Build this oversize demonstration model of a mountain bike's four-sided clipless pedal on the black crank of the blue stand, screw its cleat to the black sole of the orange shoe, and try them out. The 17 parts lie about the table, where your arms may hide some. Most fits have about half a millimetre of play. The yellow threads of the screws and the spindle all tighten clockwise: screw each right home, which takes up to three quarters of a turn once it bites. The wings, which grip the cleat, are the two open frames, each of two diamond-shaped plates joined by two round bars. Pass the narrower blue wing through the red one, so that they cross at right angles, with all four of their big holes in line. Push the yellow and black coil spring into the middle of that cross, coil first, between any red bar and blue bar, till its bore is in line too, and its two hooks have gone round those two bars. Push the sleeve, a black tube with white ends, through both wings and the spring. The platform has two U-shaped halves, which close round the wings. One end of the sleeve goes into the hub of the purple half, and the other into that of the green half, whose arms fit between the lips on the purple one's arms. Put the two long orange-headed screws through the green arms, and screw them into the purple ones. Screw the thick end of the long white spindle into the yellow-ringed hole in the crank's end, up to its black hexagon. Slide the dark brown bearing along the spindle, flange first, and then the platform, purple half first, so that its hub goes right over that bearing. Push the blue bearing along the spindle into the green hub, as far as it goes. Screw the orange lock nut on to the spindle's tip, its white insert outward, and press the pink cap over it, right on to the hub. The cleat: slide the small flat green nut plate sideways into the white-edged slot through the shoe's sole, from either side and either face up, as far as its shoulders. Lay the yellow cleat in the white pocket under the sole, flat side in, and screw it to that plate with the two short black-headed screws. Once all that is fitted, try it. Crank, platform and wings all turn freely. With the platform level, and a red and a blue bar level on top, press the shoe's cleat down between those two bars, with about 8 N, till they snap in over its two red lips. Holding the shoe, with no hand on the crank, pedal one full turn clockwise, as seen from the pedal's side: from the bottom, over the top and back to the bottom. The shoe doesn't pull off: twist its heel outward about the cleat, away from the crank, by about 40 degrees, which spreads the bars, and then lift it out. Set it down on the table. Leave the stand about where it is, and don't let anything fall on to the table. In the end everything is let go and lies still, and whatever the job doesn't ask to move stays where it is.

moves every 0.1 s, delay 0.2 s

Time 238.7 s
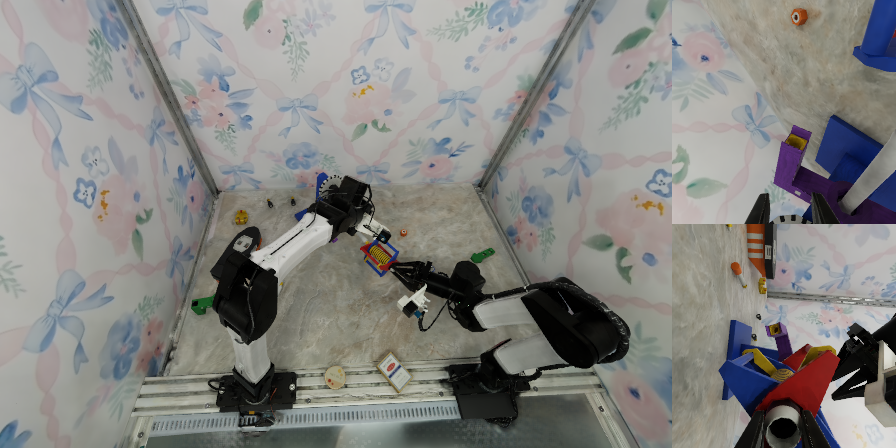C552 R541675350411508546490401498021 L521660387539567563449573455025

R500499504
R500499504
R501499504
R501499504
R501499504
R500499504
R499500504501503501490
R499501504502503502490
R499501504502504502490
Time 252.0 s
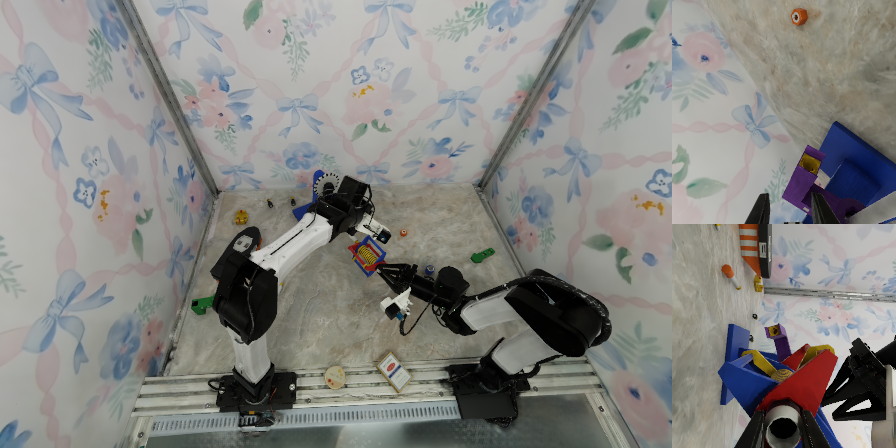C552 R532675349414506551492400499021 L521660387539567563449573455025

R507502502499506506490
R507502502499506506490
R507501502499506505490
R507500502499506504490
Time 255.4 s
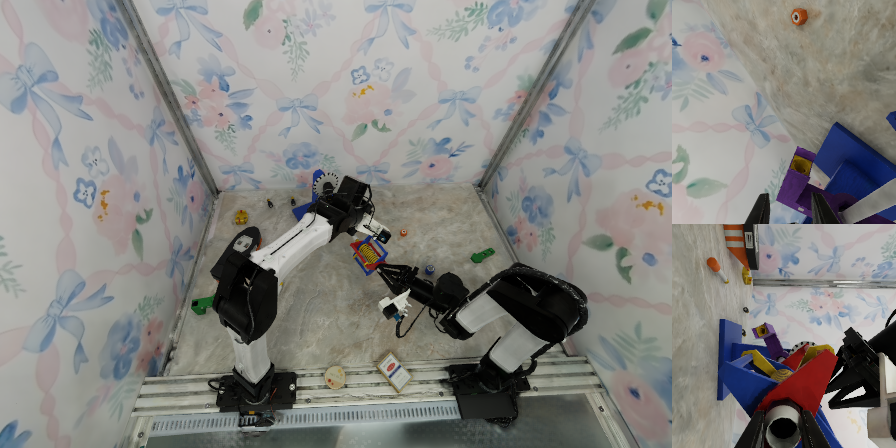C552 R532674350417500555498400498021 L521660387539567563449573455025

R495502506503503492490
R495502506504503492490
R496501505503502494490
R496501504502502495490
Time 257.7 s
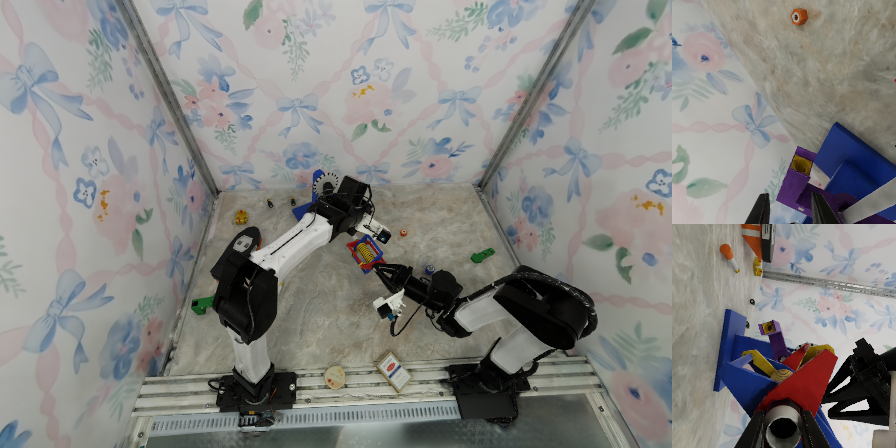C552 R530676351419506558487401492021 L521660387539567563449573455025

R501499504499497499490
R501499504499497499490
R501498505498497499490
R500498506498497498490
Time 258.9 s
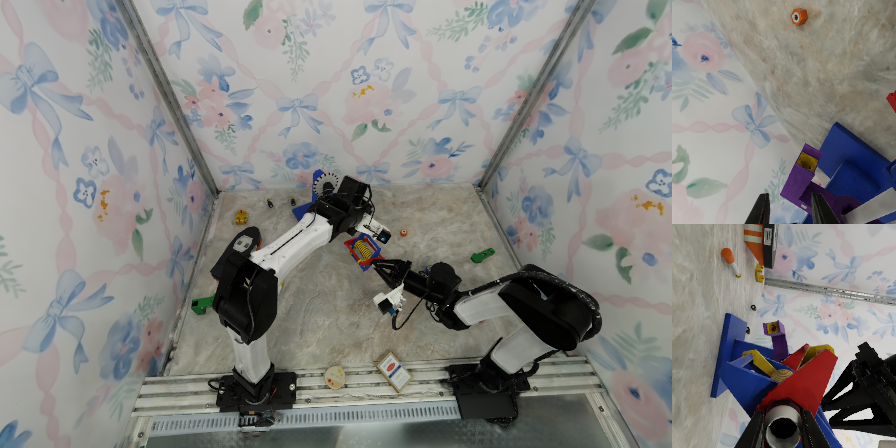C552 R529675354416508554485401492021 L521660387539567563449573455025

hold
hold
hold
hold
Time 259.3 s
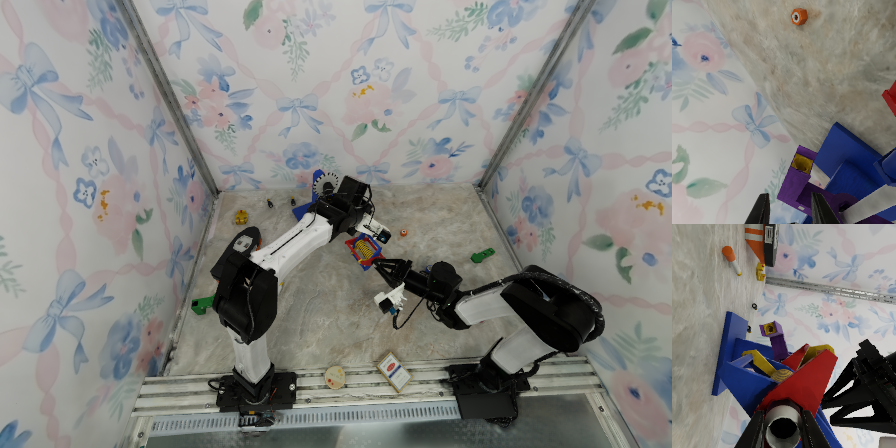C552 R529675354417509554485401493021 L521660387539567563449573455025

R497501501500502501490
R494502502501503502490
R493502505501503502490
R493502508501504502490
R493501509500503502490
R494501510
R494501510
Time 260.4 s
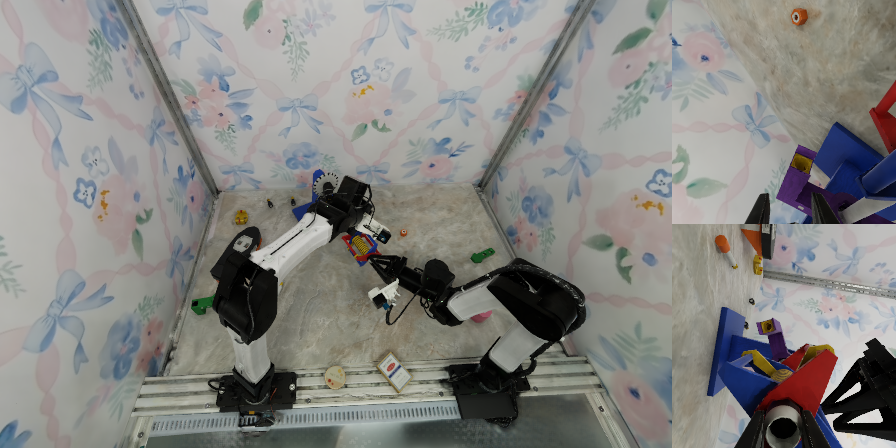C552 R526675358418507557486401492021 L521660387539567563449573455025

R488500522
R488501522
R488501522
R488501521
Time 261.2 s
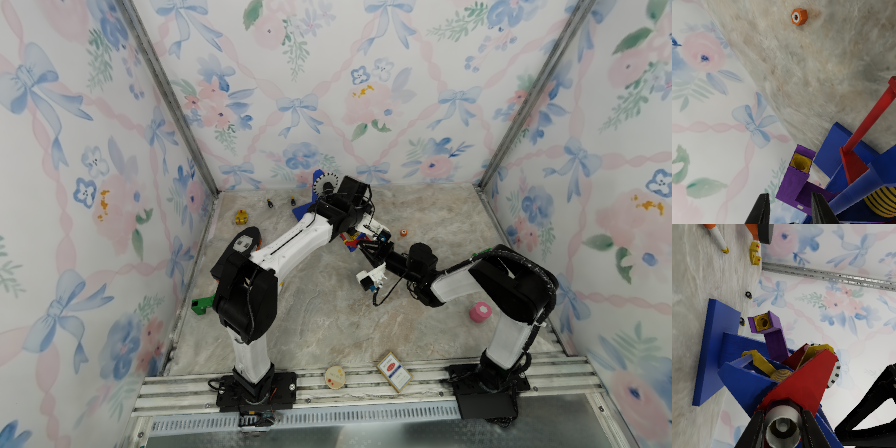C552 R519675371419507558486401492021 L521660387539567563449573455025

R493501508
R494501507
R494501507
R494501508
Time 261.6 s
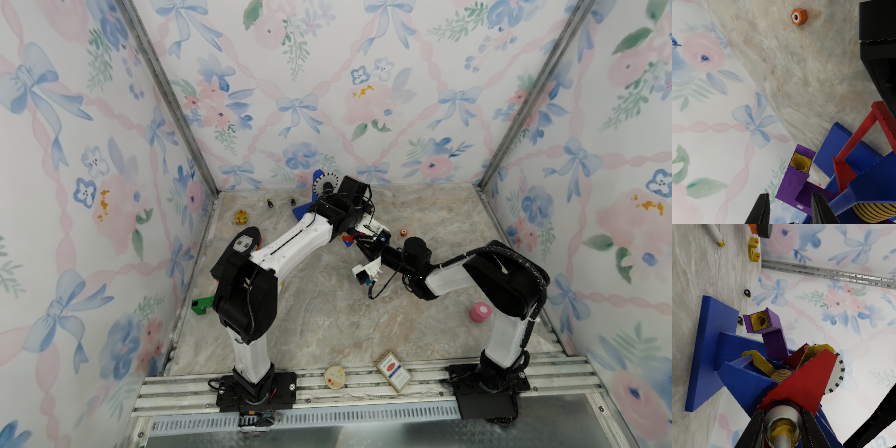C552 R517675375419507558486401493021 L521660387539567563449573455025

R494501508
R494501508
R493501508
R495501506
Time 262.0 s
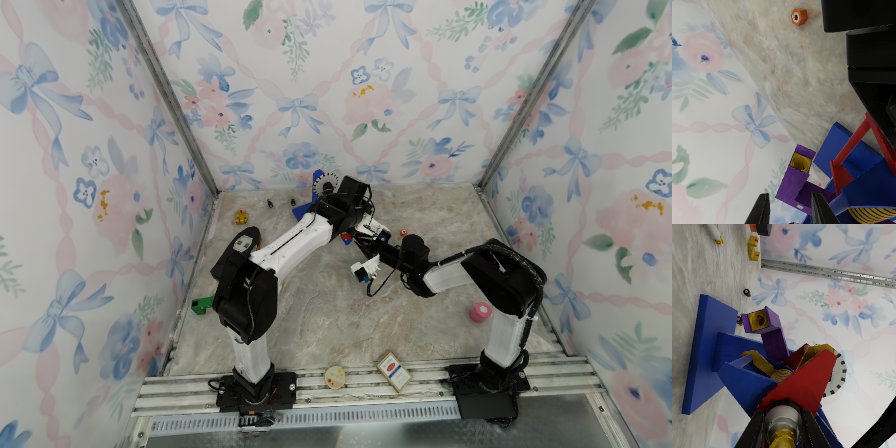C552 R516675378419508558486401493021 L521660387539567563449573455025

R496502503
R497502501
R497502502
R497501501
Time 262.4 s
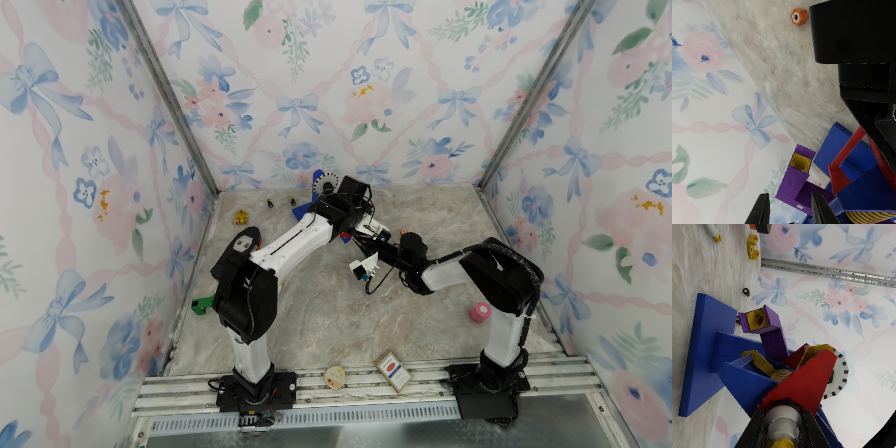C552 R515675379419508558486401493021 L521660387539567563449573455025

R497502501
R497501500
R498501500
R498501499
R499501499
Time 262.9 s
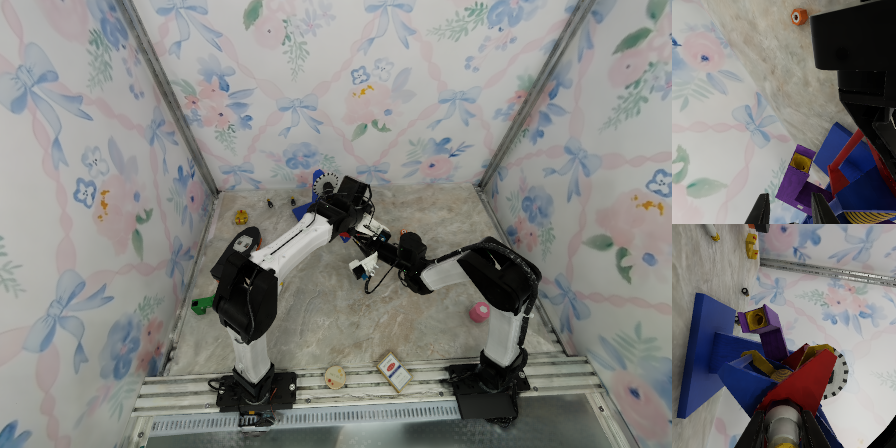C552 R515675380419507558486401493021 L521660387539567563449573455024

hold
R499501499
hold
hold
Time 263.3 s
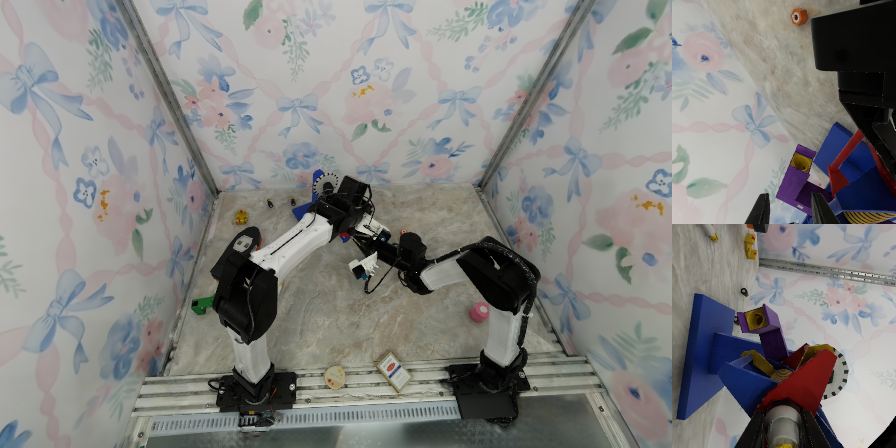C552 R515675380419506558487401493021 L521660387539567563449573455024

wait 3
R499501501
R498501502
R498501504
R498501506
R498501506
R498502506
R499502507
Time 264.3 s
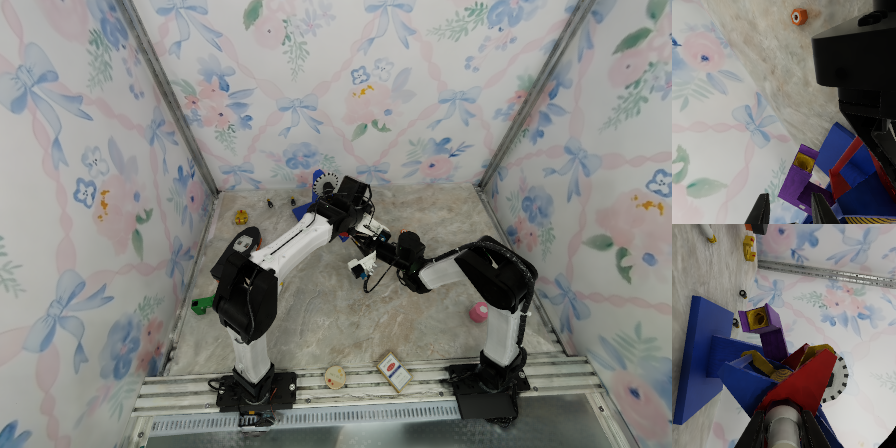C552 R513675380418506557488401492021 L521660387539567563449573455024

R499502507
R500502506
R501502504
R502502503
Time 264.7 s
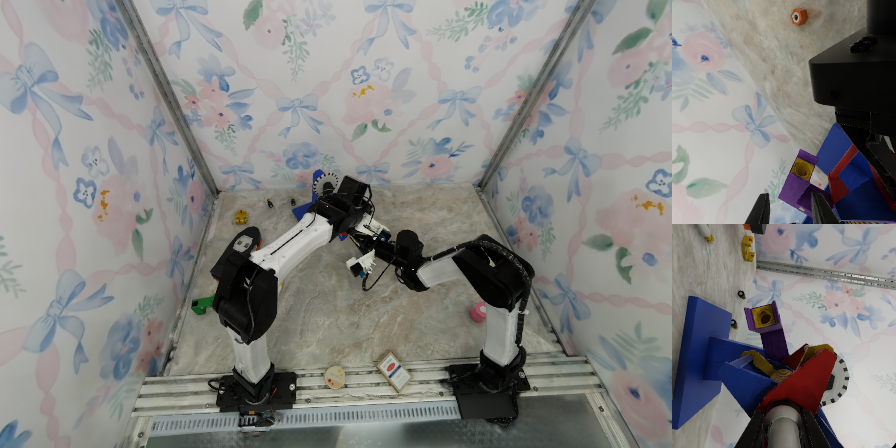C552 R512675382418505557488401492021 L521660387539567563449573455024

R502502503
R502502503
R502502503
R502502503
R501502503
R502502503
R501502503
R501502502
R501502502
R501502502
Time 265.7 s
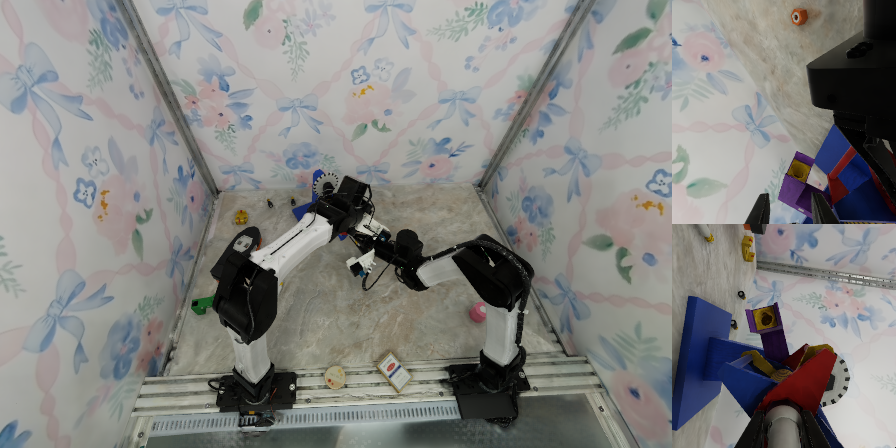C552 R512675382418505557488401492021 L521660387539567563449573455024

R501502502
R501502502
R501502502
R501502502 L499494497
R501502502 L497487495
R501502502 L496485495496497496500
R501502502 L496482495494493492500
R501502502 L495481497491488488500
R501502502 L494485497489485485500
R501502502 L494488498487483484500
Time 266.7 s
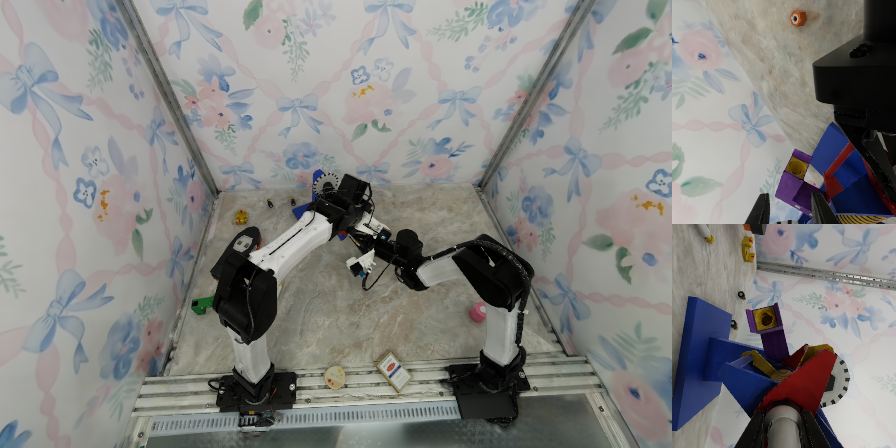C552 R512675382418505556488401492021 L521659387539568562452572450024

R501502502 L494490499486482483500
R501502502 L495491500486481483500
R501502502 L495493500486481482500
R501502502 L495497500485481483500
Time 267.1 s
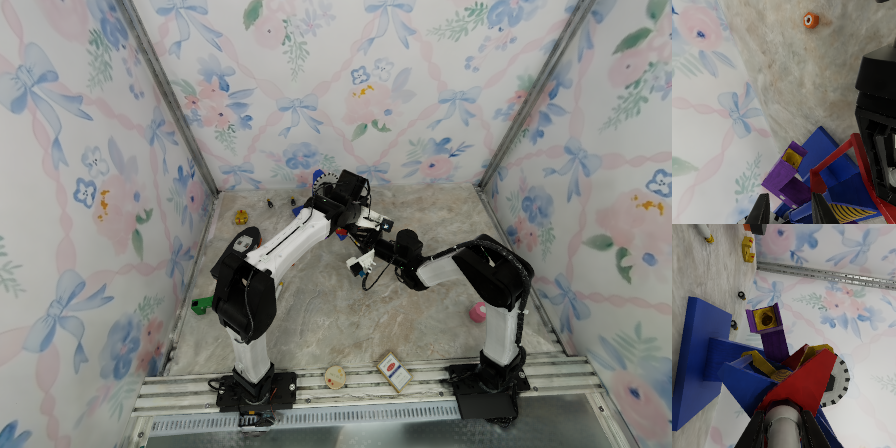C552 R512675382418505556488401492021 L519656387538569561471572436024

R502502502 L496499500485481483500
R502502502 L497498501485481483500
R502502502 L497500502485480483500
R501502502 L497502502485480484500
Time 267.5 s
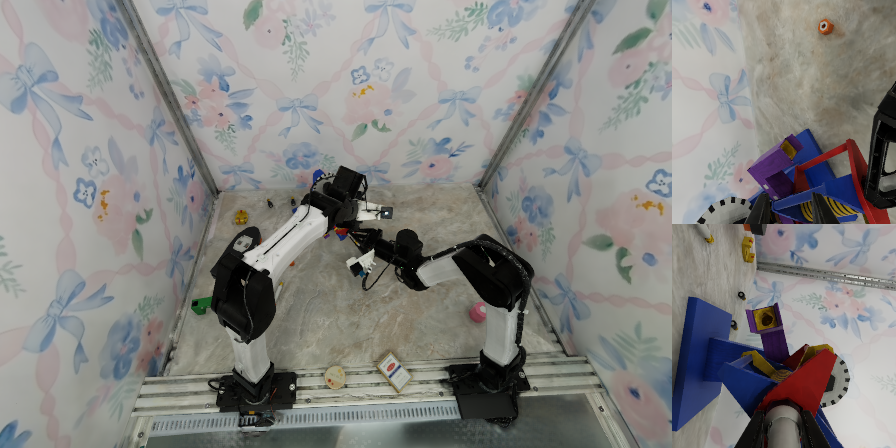C552 R512675382418505556488401492021 L518655387538570560495566425024

R501502502 L497505502484480484500
R502501502 L497506502484480485500
R502502502 L497507503484480485500
R501502502 L497506503484480485500
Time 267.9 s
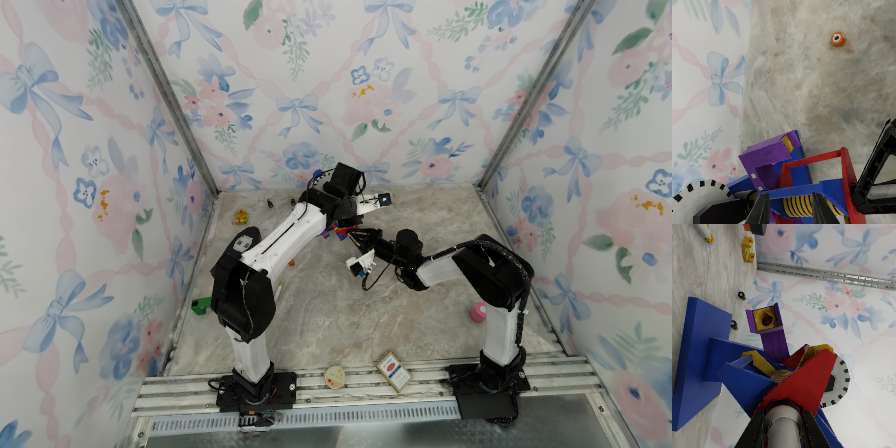C552 R512675382418506556488401492021 L516654387538571559520556420024

R501502502 L497506503484480485500
R502502502 L497506502484480485500
R502502502 L497506502484480485500
R502502502 L497506502484480485500
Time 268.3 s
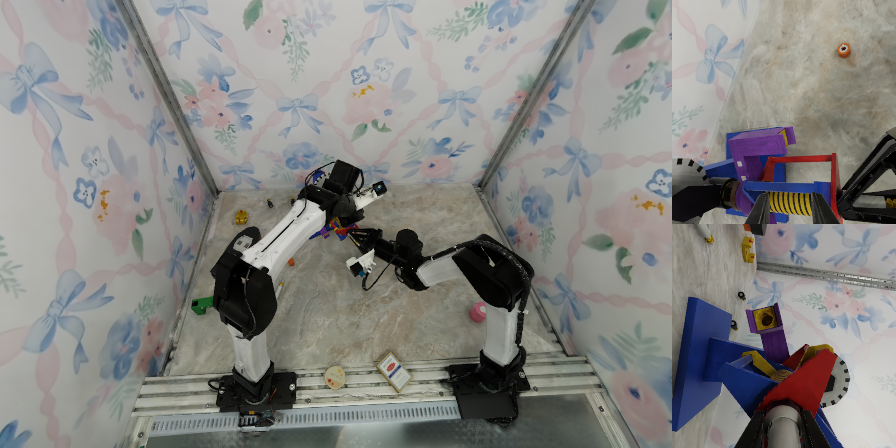C552 R512675382418506556488401492021 L515654387537573557543541420024

R502502502 L497506502484480485500
R502502502 L496506502484479485500
R502502502 L496507502484479486500
R502502502 L497506502485479486500
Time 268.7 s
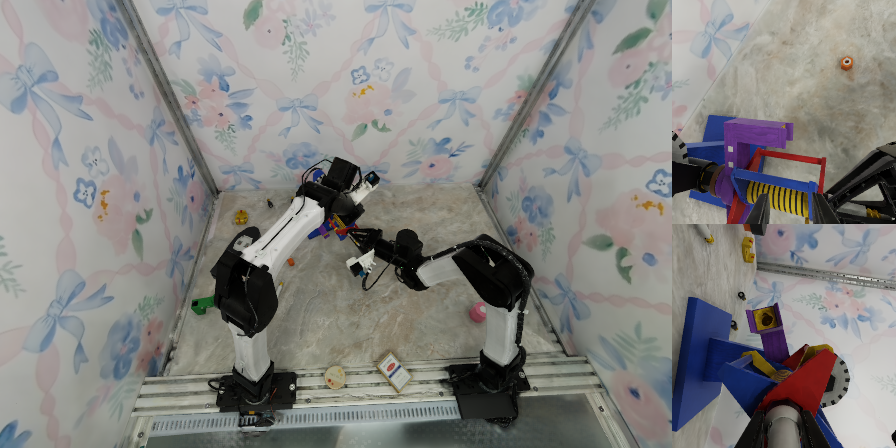C552 R512675382418506556488401492021 L514654388537575555563524426024

R502502502 L497506502485479486500
R502502502 L496506502485479486500
R502502502 L496506503485479486500
R502502502 L496506503485479487500
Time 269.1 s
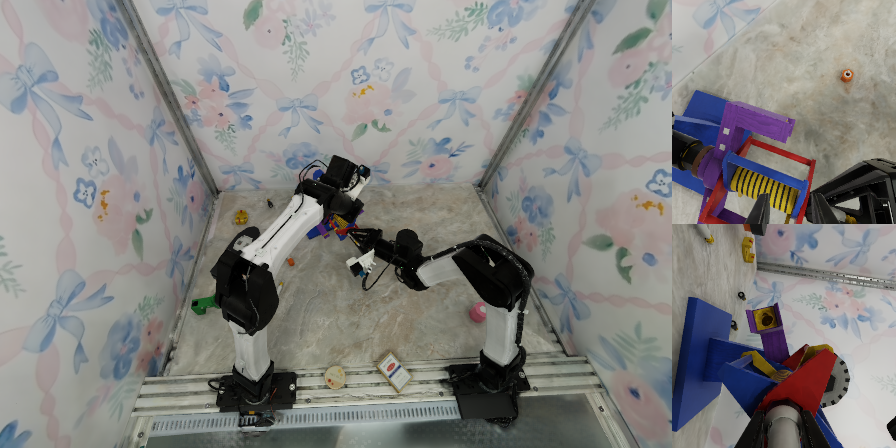C552 R512675382417506556488401492021 L513654388536576554579506439024

R502502502 L496506502484479487500
R502502502 L496506502484479487500
R502502502 L495507501485478487500
R502502502 L495507501485478487500
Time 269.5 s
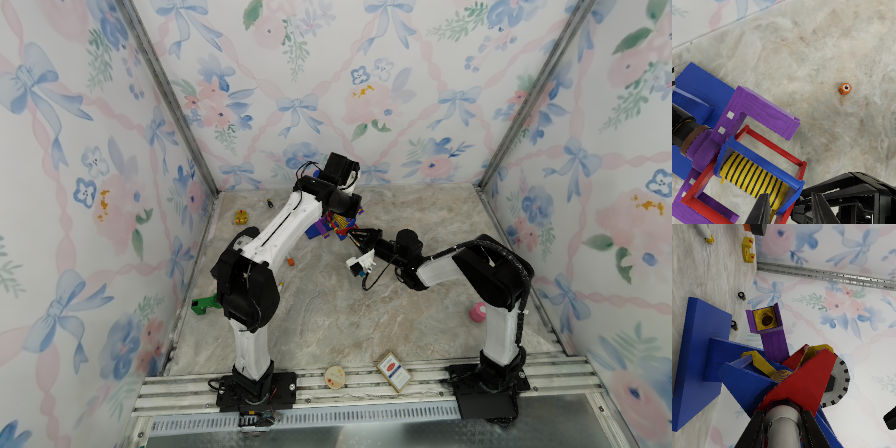C552 R512675382417506556488401492021 L512654388536578552589488456024

R502502502 L496508501485478488500
R502502502 L496507502485478488500
R502502502 L495506502485478488500
R502502502 L494507502485478488500
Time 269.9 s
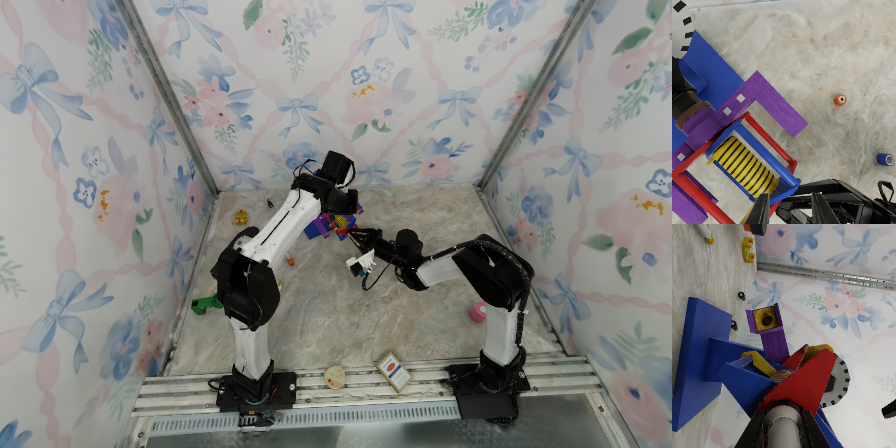C552 R512675382417506556488401492021 L511654388536579550593472478024

R502502502 L494507501484478488500
R502502502 L495507501485478488500
R502502502 L495507501485478488500
R502502502 L495509501485478489500
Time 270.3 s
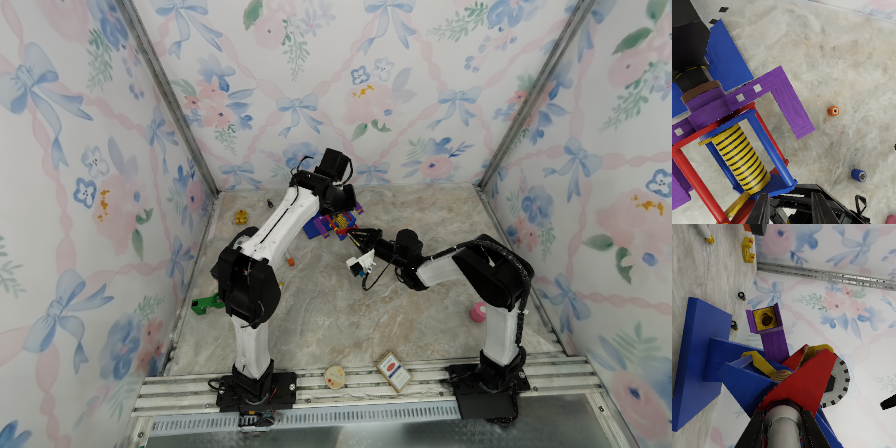C552 R512675382417506556488401492021 L509654389536580548591458502024

R502502502 L495509502485478489500
R502502502 L497511503486481491500
R502502502 L499513504488484493500
R502502502 L500515504490486494500
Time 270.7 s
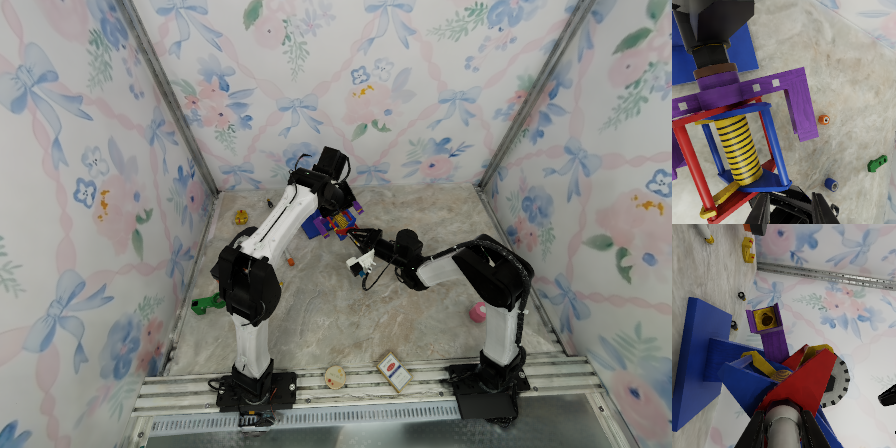C552 R512675382417506556488401492021 L508654389536581546582449525024

R502502502 L500514504492490496500
R502502502 L499511503494493498500
R502501502 L499510503496496499500
R502502502 L499509502497498500500
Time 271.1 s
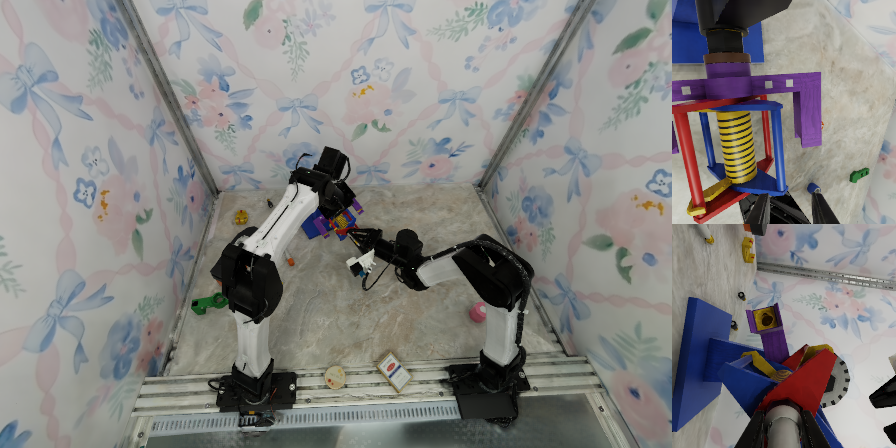C552 R512675382417506556488401492021 L509656390536582545575446539024

R502502502 L499507502
R502502502 L498507502
R502502502 L499507502
R502502502 L499505501
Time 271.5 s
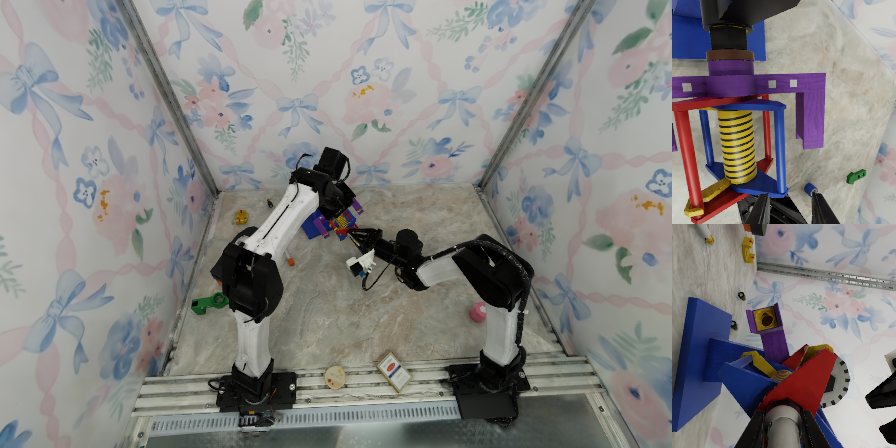C552 R512675382417506556488401492021 L509656390536582544573446542024

R502502502
R502502502
R502502502
R502501502
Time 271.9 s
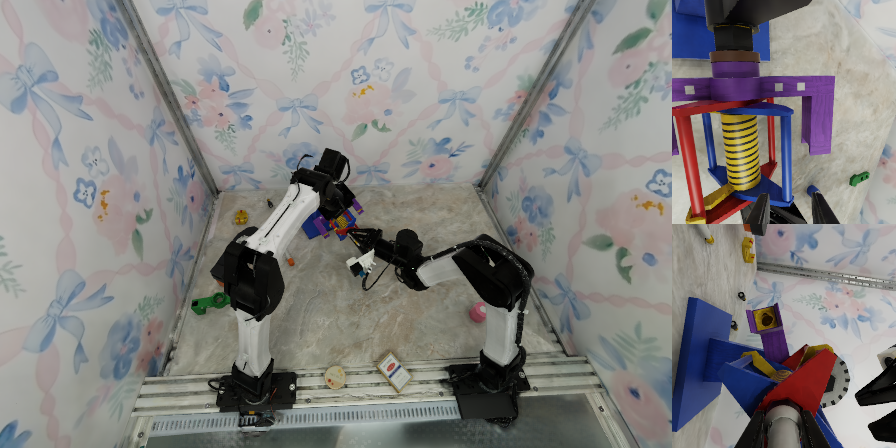C552 R512675382417506556488401492021 L508658391535583543573447543024

R502502502
R502502502
R502502502 L503504502
R502502502 L506509504
R502502502 L508514507
R502502502 L509517508
R502502502 L508516507
R502502502 L508515505
R502502502 L507514504
R502502502 L507515504
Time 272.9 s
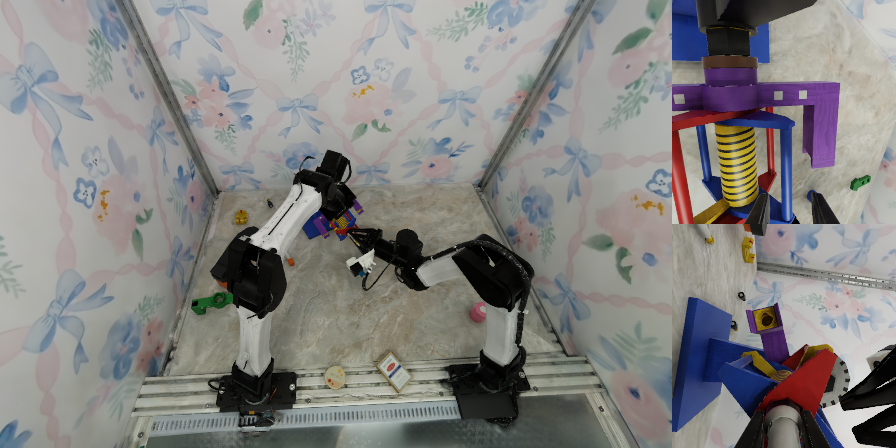C552 R512675382417506556488401492021 L509661393535583543573447543024

R502502502 L507516504
R502502502 L507517504
R502502502 L507516503
R502502502 L506514502
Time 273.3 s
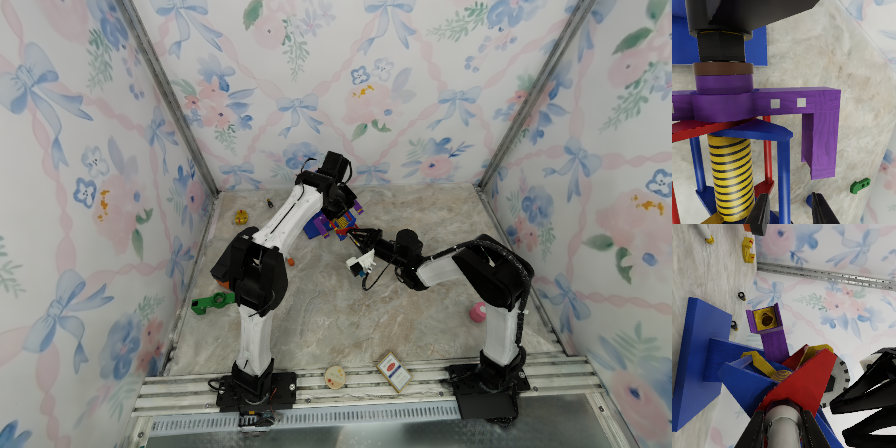C552 R512675382417506556488401492021 L510663395535583543573446543024

R502502502 L505511500
R502501502 L504510500
R502502502 L503510499
R502502502 L503510499
